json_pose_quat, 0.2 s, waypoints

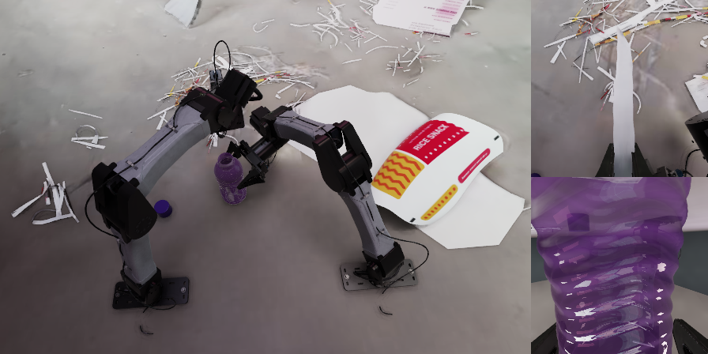R 281 72 124, -54 81 -21, -83 -55 2, 90. L 404 86 226, 64 15 -75, 15 -99 -6, 13. Camera -165 -10 898, 49 -1 -87, -7 -100 -2
{"right": {"position": [0.281, 0.072, 0.124], "rotation": [0.292, -0.681, 0.373, 0.558], "gripper": 0.090}, "left": {"position": [0.404, 0.086, 0.226], "rotation": [0.056, -0.935, -0.060, -0.346], "gripper": 0.013}}

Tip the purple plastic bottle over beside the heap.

{"right": {"position": [0.279, 0.078, 0.130], "rotation": [0.298, -0.674, 0.363, 0.570], "gripper": 0.077}, "left": {"position": [0.444, 0.086, 0.218], "rotation": [0.037, -0.939, -0.018, -0.341], "gripper": 0.005}}
